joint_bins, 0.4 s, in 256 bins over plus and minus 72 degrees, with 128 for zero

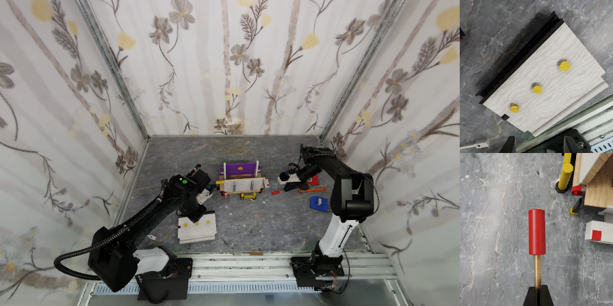R joints -1 109 82 -74 -31 -107, 308 -222 97, -18 52 -83, 97 25 -5, 5. L joints -33 74 60 -76 2 4, 168 197 132, 0 -1 -100, -61 -79 1, 39. Camera -127 63 893, 64 -2 -77, -1 -100 1

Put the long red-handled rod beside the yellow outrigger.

157 118 102 156 126 153 0 128 128 128 128 128 128 108
